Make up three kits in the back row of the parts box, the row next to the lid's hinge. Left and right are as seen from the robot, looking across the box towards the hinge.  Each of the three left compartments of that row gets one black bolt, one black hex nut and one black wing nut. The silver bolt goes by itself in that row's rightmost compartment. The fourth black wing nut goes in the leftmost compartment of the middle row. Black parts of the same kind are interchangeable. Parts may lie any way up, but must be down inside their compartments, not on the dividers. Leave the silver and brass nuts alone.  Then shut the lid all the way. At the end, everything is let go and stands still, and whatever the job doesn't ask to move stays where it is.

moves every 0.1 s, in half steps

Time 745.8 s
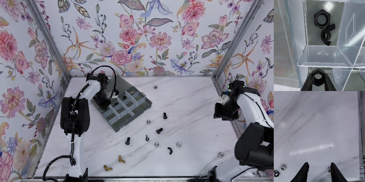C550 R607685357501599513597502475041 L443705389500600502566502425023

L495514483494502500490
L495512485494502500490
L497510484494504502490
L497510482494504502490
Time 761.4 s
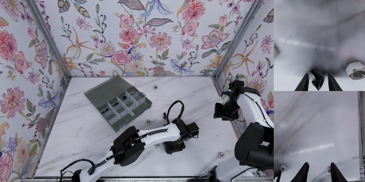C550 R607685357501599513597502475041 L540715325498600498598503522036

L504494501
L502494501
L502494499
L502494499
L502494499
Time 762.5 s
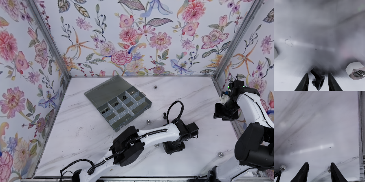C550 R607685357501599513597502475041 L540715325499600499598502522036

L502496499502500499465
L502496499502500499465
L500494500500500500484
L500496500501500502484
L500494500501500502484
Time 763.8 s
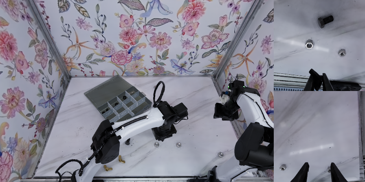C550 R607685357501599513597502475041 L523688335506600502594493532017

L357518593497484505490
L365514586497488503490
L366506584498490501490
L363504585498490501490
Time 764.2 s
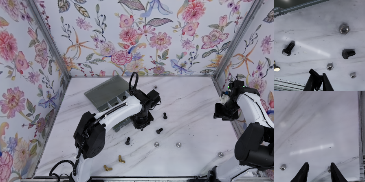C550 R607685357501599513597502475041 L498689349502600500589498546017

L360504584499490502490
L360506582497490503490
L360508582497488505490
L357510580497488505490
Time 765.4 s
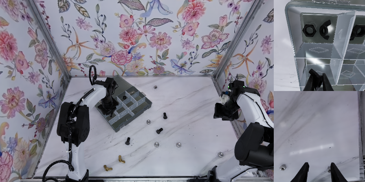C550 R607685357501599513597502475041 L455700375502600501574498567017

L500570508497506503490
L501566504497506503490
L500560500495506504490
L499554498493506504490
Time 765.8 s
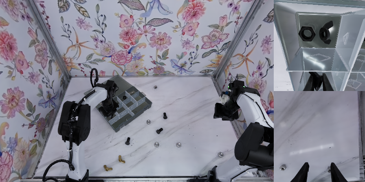C550 R607685357501599513597502475041 L455706375502600501574498567017

L499546498493506504490
L499542498493506504490
L499538496493506504490
L499536496493506504490
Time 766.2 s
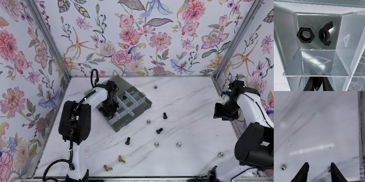C550 R607685357501599513597502475041 L455707375502600501574498567017

L499536496493506504490
L499536496493506504490
L499532496495506504490
L497518497
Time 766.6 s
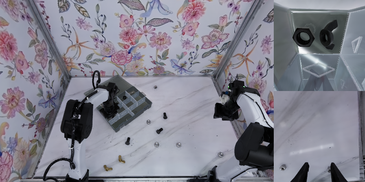C550 R607685357501599513597502475041 L455711375500600498576501565017

L498504501
hold
hold
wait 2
L500498500500498500514
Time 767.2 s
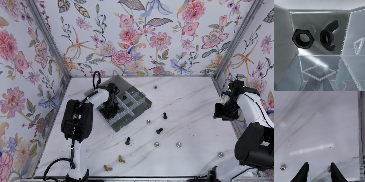C550 R607685357501599513597502475041 L455712375500600498576501564017

L500498500500498500514
L500498500500498500512
hold
hold
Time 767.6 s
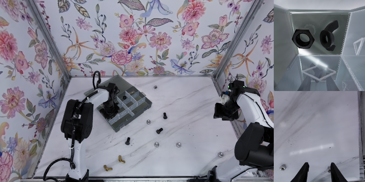C550 R607685357501599513597502475041 L455712375500600498576501564029

hold
L497470489494500502500
L494440475489502503500
L505398475494512502500
L514366477500524500500
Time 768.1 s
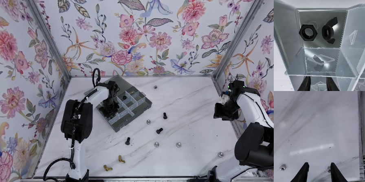C550 R607685357501599513597502475041 L456705374499600495578504563029

L549388448507554496500
L576422419511582495500
L593466386507596496505
L598494381504600499505
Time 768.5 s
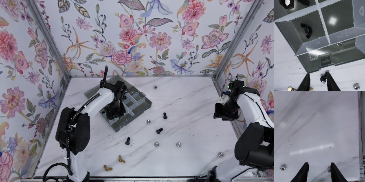C550 R607685357501599513597502475041 L468694360499600498596502529032

L590522396505590496500
L584540410508582493500
L558544428505562494500
L542538444503546497500
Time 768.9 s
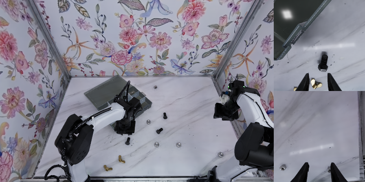C550 R607685357501599513597502475041 L480702342497600497599503488033

L526516475505526494500
L513502496505512494500
L506492507507506494500
L502490508505502494500
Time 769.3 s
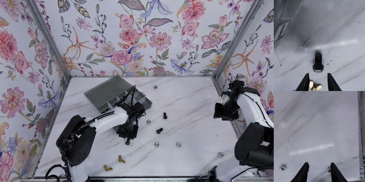C550 R607685357501599513597502475041 L482704340497600497598503480033

L502490506505502494500
L501490504503502495500
L501492502
L498494501
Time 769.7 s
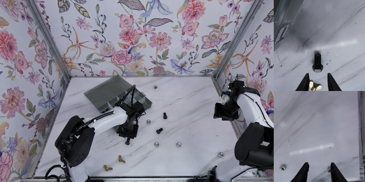C550 R607685357501599513597502475041 L482703340498600499598501479033

hold
hold
hold
hold
hold
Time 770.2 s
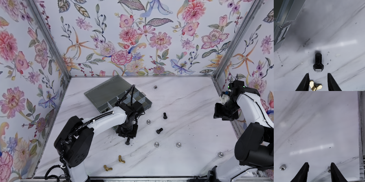C550 R607685357501599513597502475041 L482703340499600499598501479033

L507522504503500497500
L510544512505502494500
L509554508
L507552508502500499500
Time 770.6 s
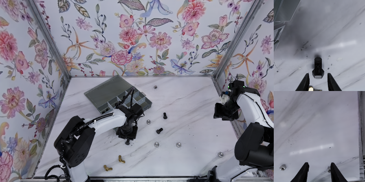C550 R607685357501599513597502475041 L482707340500600500598500479033

L506546507
L503542503
L498536499497500503500
L497532497495500506500
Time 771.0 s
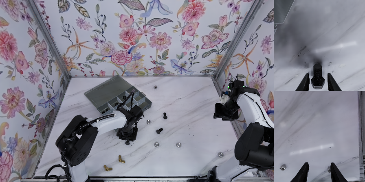C550 R607685357501599513597502475041 L482711341501600501598499479033

L499526498495500506500
L498522499495500506500
L498518499
L499516498
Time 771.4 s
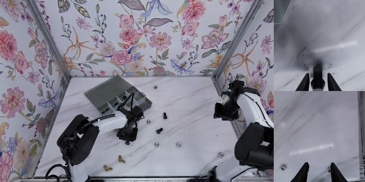C550 R607685357501599513597502475041 L482712341501600500598499479033

L499516498
L499516498
L499514498
L500506500
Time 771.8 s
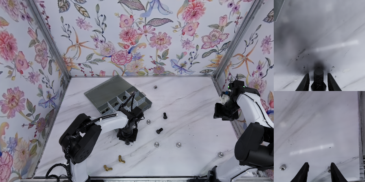C550 R607685357501599513597502475041 L482714340499600498598501479033

hold
hold
hold
hold
L501498504
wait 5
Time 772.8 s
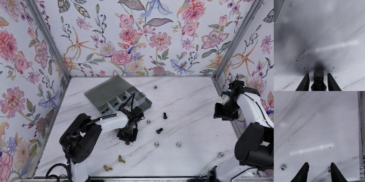C550 R607685357501599513597502475041 L482714341499600499598501479033

hold
hold
hold
hold
L498500499500500500473
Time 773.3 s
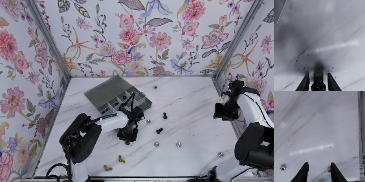C550 R607685357501599513597502475041 L482714341499600499598501479026

L498500499500500500473
L498500499500500500487
L499500498500500500493
L499500498500500500493
L499500498500500500493
L485464486493500504490
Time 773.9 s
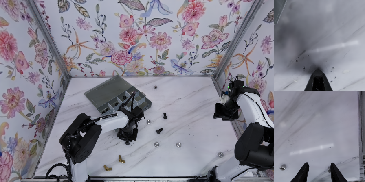C550 R607685357501599513597502475041 L482714341499600499598501479015

L472430471486502510490
L478374482490510507490
L486328496496518501490
L477344557507538494490
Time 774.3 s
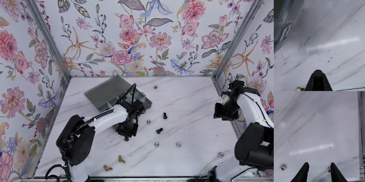C550 R607685357501599513597502475041 L482697342498600498597502474015

L458384602510554493490
L431446633508564500490
L427486645507570504490
L430508644504574507490
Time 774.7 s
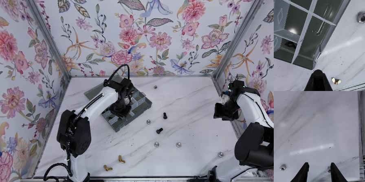C550 R607685357501599513597502475041 L474686362501600504590501457015

L434504643506576505490
L438498650509572502490
L440496656511566501490
L456532624504550501490
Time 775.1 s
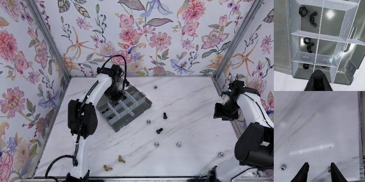C550 R607685357501599513597502475041 L461688393501599511573507432015

L471570586496536501490
L490588530486522502490
L505582509485512500490
L511556501491508498490
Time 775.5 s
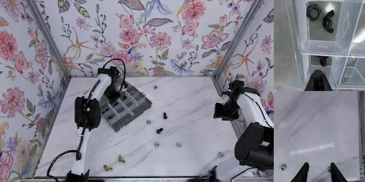C550 R607685357501599513597502475041 L457701400499600503567503426015

L511538503498506499490
L512530505499506496490
L511532501497504497490
L511526501497504497490
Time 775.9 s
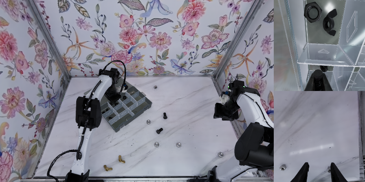C550 R607685357501599513597502475041 L457705400498600502566503425015

L510520499
L510514499
L510510499
L510510497
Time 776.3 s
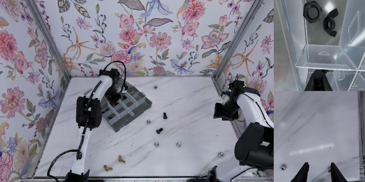C550 R607685357501599513597502475041 L457706400498600502566502425015

L510510497
L510508497
L508504500
L506502500
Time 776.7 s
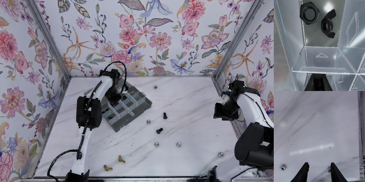C550 R607685357501599513597502475041 L458707400499600501565502424015

hold
hold
hold
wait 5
L500500500499500502514
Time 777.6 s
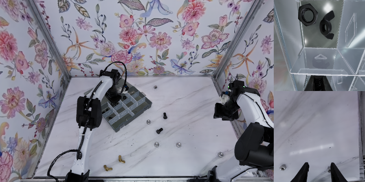C550 R607685357501599513597502475041 L458708400500600501565501424015

L500500500499500502511
L500498500501500502509
L499494502
L499492502
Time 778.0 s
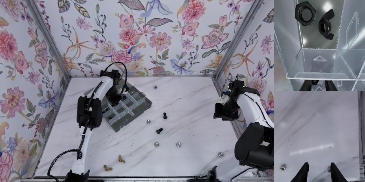C550 R607685357501599513597502475041 L458709400500600500565500424025

L499492502
L498456499506498498500
L496422495510498497500
L521376485517494495500
L544334479525492493500
L593354454523490493500
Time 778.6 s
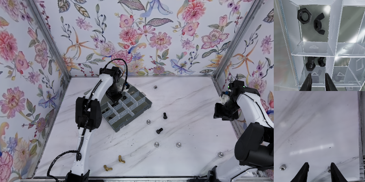C550 R607685357501599513597502475041 L462697397501600505565503424025

L629396430515490493500
L645452405501490496500
L644492394489490499500
L637502400489486497506
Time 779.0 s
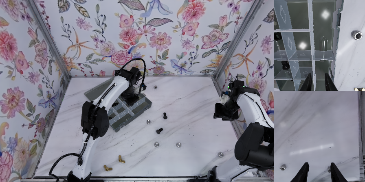C550 R607685357501599513597502475041 L488688383503600507563504422026

L636494409493484496506
L637514419496484495506
L643536428500486492500
L635572426496488495500
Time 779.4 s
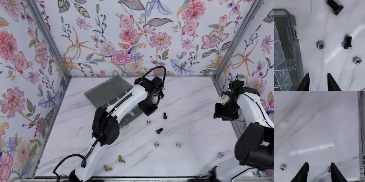C550 R607685357501599513597502475041 L511689367504600506563502422033

L630590432497490497500
L601584447496492499500
L577570458498494499500
L545536484499494496500
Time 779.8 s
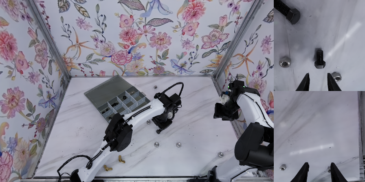C550 R607685357501599513597502475041 L527702355502600502561501421033

L523508506502492493500
L509498516502492493500
L505500515503492495500
L502500514501492496500
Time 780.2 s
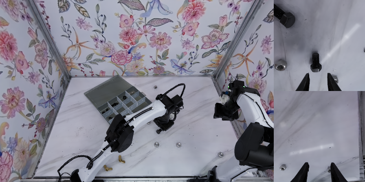C550 R607685357501599513597502475041 L530703354503600503561501421033

L502500514501494496500
L502500512501494498500
L502502508
L502504501
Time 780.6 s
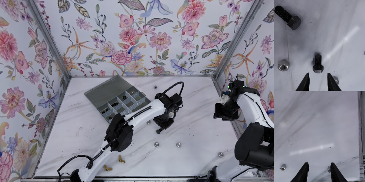C550 R607685357501599513597502475041 L530702356505600504564500423033

L501506498
L499506498
L499506496
L499504496
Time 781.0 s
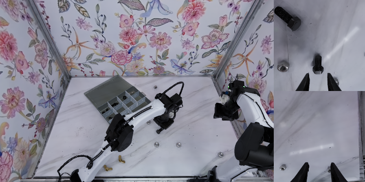C550 R607685357501599513597502475041 L530703356505600504564500423033

L499502496
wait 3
L495522497493502506500
L494544495489504514500
L499554498491504511500
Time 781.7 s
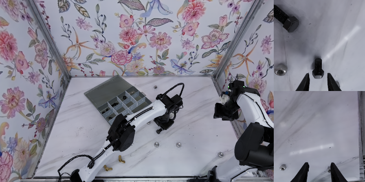C550 R607685357501599513597502475041 L530707357502600502564500423033

L502550499495504506500
L497528497
L500516500500502500500
L502506499
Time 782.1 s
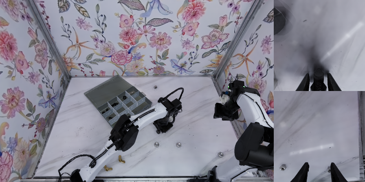C550 R607685357501599513597502475041 L529715356498600499564501423033

L502500499499502498500
hold
L498496499
L499496496
L499496496
L499496496
L498496499
L498496499
L498496499
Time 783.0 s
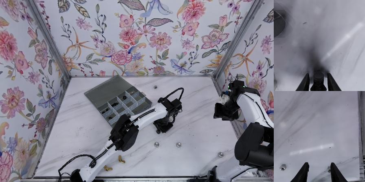C550 R607685357501599513597502475041 L530715356499600500564501423033

L498496499
L498496499
L498498499
L498498499
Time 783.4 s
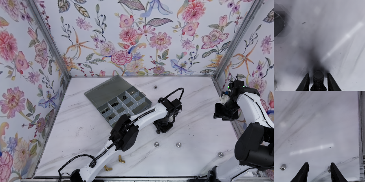C550 R607685357501599513597502475041 L530715356499600499563500423033

L498496499
L499496498
L500494500
L500494500
L500496500502500499473
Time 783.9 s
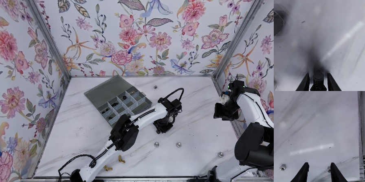C550 R607685357501599513597502475041 L529715356499600499563500423026

L502496501502500499473
L500496500502500499488
L500496500502500499492
L500496500502500499492
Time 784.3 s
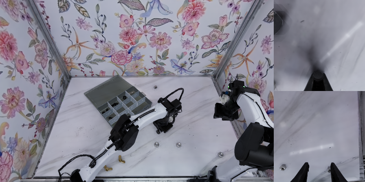C550 R607685357501599513597502475041 L529715356499600499563500423015

L501496502500500500492
L501460504507500494490
L504426507511502488490
L494372523523504479490
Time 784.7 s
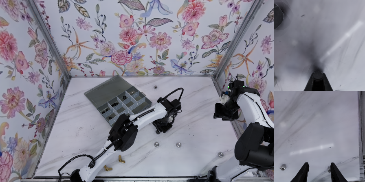C550 R607685357501599513597502475041 L528712355499600499563500422015

L490324543535506471490
L460322577543506470490
L437340611550504472490
L407402634545502484490
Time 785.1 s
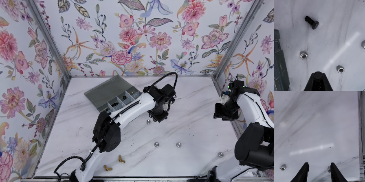C550 R607685357501599513597502475041 L520685364514598516562505422015

L391450645540502494490
L389482646534504500490
L390492641530506502490
L391486639529508500490
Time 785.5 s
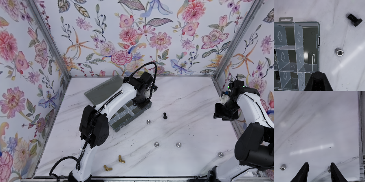C550 R607685357501599513597502475041 L499685383511596526564513425015

L391482639527508498490
L395500636520506498490
L399522637512506498490
L427562620504506499490
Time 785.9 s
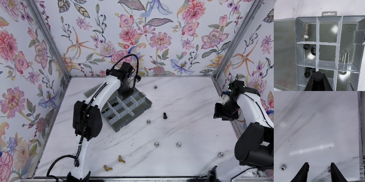C550 R607685357501599513597502475041 L477684403509594533566519428015

L448598597494504500490
L477604557490504501490
L499590540492506500490
L514560525496506499490
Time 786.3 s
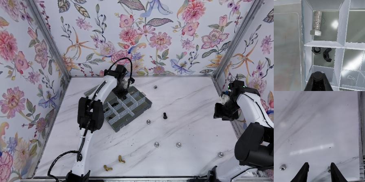C550 R607685357501599513597502475041 L469699410505597525567515427015

L500500500500500500490
hold
hold
hold
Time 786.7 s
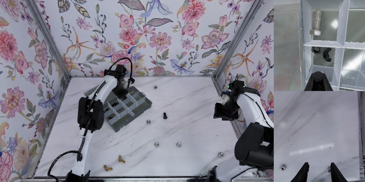C550 R607685357501599513597502475041 L469699410505597525566515427015

hold
hold
L498486488492500502490
L494472473484502503490
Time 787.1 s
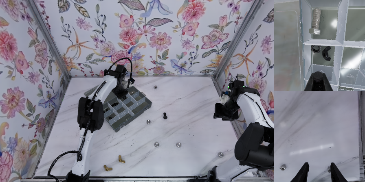C550 R607685357501599513597502475041 L469699409505597524566515427015

L507458504494502500490
L522460546507504494490
L521490542505504494490
L510520514495502497490
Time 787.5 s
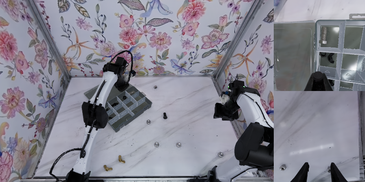C550 R607685357501599513597502475041 L471689415508595530566517427015

L499534484484502503490
L501522489490502501490
L505512503
L507510508
